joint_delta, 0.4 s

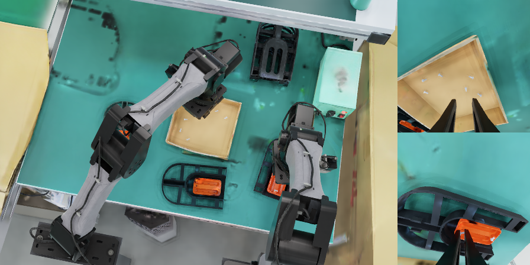R joints -2 97 57 -50 1 77, 275 -233 29, -1 0 -100, -98 -20 1, 8. L joints -31 136 120 -74 1 -91, 392 -10 49, -2 0 -100, 86 -51 -2, 26. Camera -41 -86 1262, 29 6 -96, 19 -98 0

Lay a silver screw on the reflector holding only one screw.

R496495500497497499492 L494508498511496505501
